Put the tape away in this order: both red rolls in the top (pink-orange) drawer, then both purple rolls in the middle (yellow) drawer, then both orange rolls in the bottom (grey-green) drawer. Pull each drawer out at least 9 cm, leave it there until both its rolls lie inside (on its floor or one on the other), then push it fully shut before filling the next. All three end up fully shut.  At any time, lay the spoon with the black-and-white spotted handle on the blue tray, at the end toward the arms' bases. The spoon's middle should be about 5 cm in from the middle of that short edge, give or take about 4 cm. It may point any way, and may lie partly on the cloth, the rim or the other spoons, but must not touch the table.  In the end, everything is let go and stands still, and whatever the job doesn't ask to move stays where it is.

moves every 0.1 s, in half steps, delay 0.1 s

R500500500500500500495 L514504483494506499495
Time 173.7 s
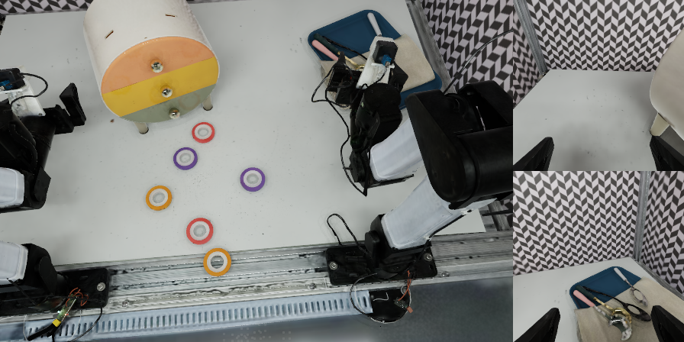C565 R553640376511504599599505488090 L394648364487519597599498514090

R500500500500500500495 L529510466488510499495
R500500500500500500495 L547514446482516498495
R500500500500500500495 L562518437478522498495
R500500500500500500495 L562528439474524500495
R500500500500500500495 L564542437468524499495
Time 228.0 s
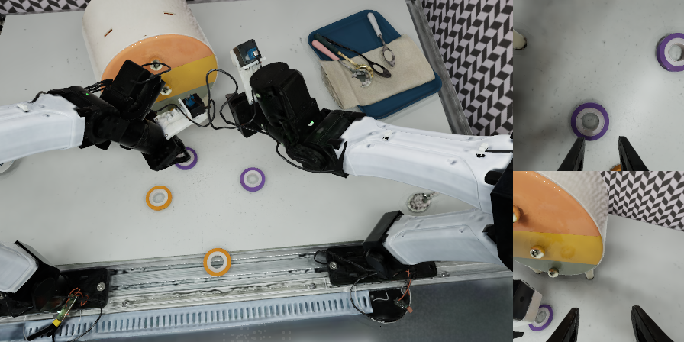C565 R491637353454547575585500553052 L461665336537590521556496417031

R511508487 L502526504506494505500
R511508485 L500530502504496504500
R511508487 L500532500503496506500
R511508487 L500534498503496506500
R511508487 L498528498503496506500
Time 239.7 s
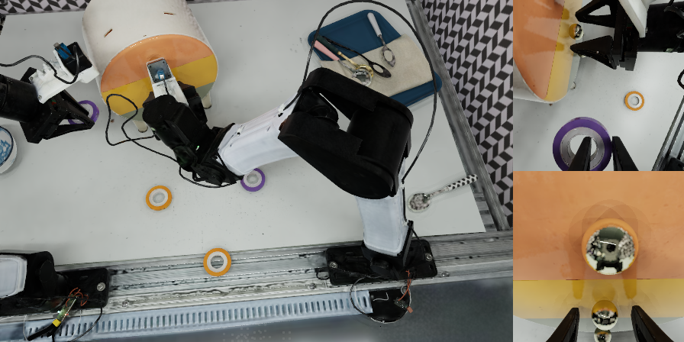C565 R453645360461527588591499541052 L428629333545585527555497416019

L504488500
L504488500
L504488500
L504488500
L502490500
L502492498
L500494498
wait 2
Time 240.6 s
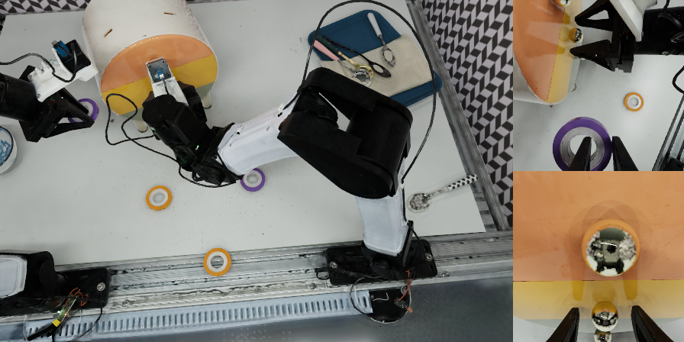C565 R453645361461527588591499541052 L429628333546584527554498416019

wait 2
R500502500500500500495
R500502500500500500495
R500502500500500500495
R500500500500500500495
R500498500502500500495
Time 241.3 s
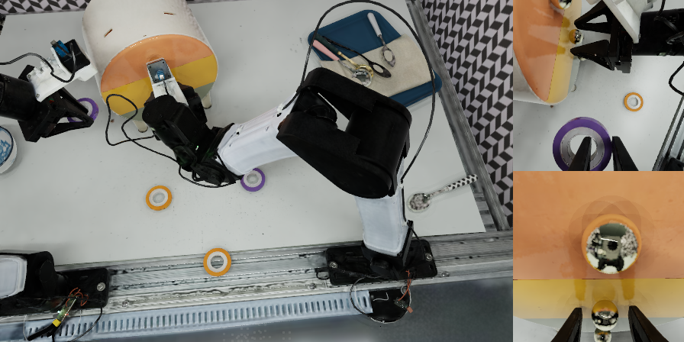C565 R453646360461528588591499541046 L429628332546584528554498416019

R500498500502500500495
R500498500500500500495
R500498500500500502495
R500496500500500502495
R500496500500500502495
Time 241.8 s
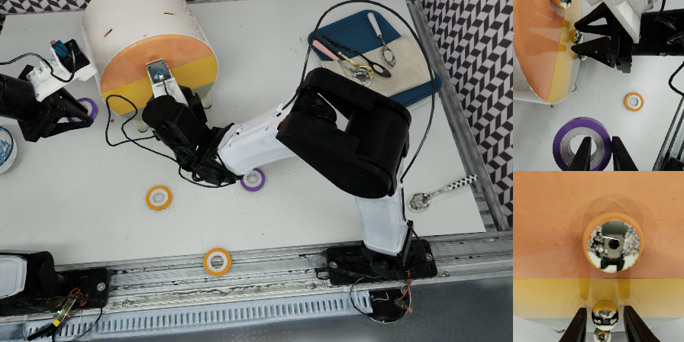C565 R453646360461528588591498541037 L429628333546584528554498416019

R500498500500500502495
R500496500500500502495
R502498500500500502495
R500496500502500502495
R500496500502500502495
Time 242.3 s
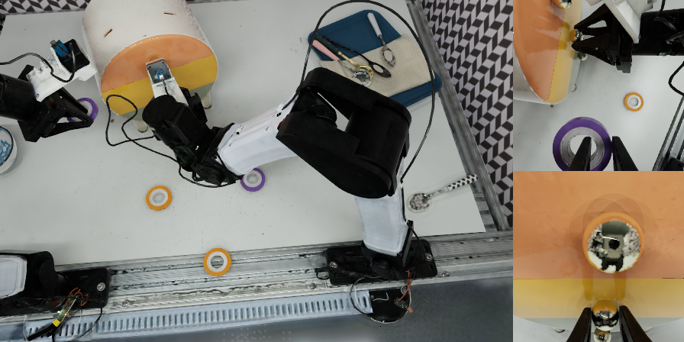C565 R453646361461528588591498541027 L429628333546584528554498416019

R500496498500500502495
R500496498500500502495
R500496498500500502495
R500496498500500502495
R500496498500500502508
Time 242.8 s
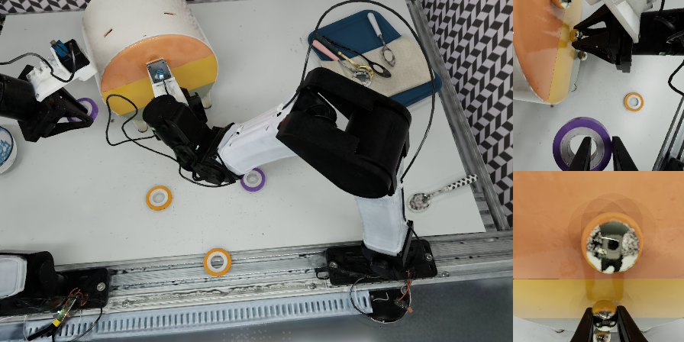C565 R453646361461528588591498541024 L429628333546584528554498416019

R508498481
R515496463
R531498443
R541498421
R544498412
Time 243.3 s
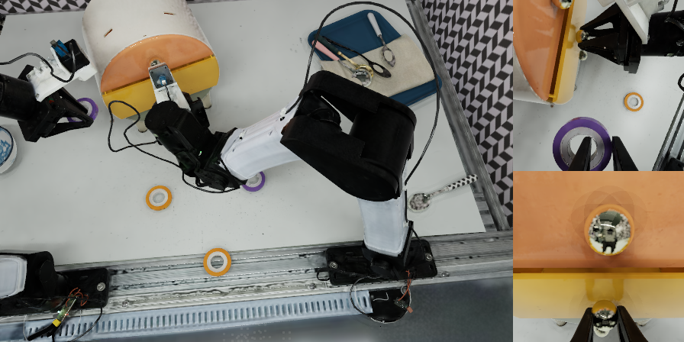C565 R455646357461528588591498541024 L429628333546584528554498416019

R541496419
R532496439
R527496448
R526496452
R526496452
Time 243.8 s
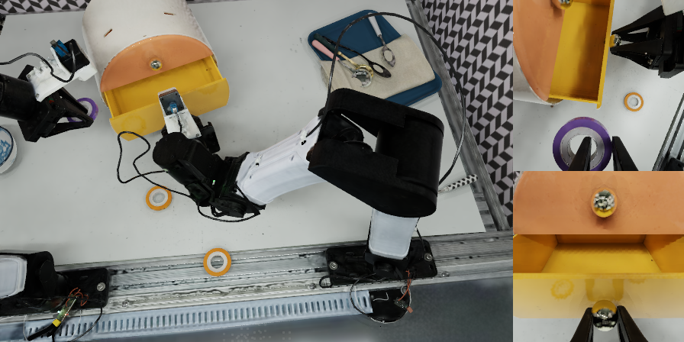C565 R461646345461527588591498541024 L429628333546584528554498416019

R524494456
R521494466
R519494470
R519494472
R519494472
